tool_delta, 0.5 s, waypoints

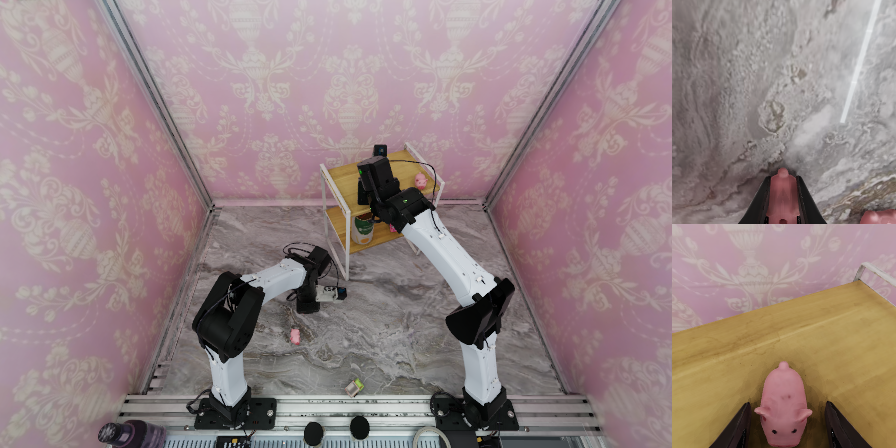R 104 559 597, 3 49 87, 100 -1 -3, 54. L -88 887 385, 3 100 0, 8 -1 -100, 19. Camera 906, -1 77 63, 100 1 0

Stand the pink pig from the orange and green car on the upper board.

R486482393523507528501 L520497412513524468481
